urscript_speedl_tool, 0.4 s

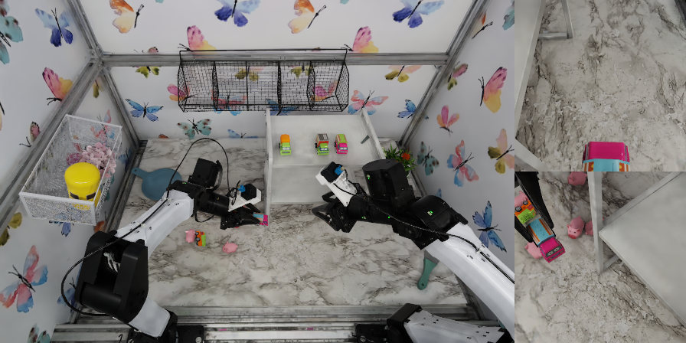R 162 584 374, -61 64 47, 63 2 78, 45. L -2 688 401, 86 50 -1, -3 2 -100, 23. Camera 872, 0 77 63, 100 -1 0

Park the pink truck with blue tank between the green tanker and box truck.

speedl(in_tool([-0.042, -0.046, 0.023, 0.27, 0.05, -0.19]), a=5) # right
rq_move(125) # right
speedl(in_tool([0.055, 0.022, 0.034, -0.26, 0.11, 0.15]), a=5) # left
rq_move(203) # left
